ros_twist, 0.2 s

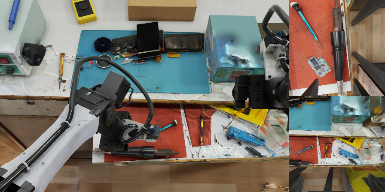R 278 -253 315, 46 0 -89, 1 -100 1, 92. L 234 40 107, -3 -30 -95, -99 10 -1, 49. Camera 6 -2 837, 45 -1 -89, 0 -100 1

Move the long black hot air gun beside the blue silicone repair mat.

right_twist: {linear: {x: 0.000, y: 0.000, z: 0.000}, angular: {x: 0.00, y: 0.00, z: 0.00}}
right_gripper: {position: 0.092}
left_twist: {linear: {x: -0.020, y: -0.122, z: -0.183}, angular: {x: 0.23, y: -0.01, z: -0.03}}
left_gripper: {position: 0.048}
